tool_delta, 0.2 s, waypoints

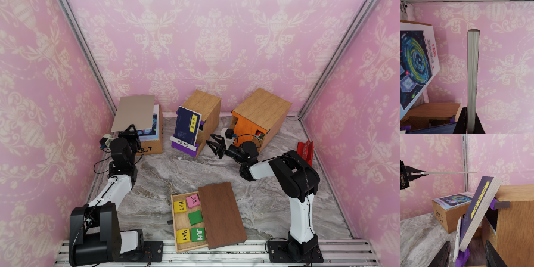R 48 705 545, -85 -11 52, 52 4 85, 38. L -291 624 547, -11 4 99, 0 -100 4, 7. Camera 885, 0 77 63, 100 0 0

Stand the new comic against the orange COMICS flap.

R514481490503499483501 L483540484507496500494
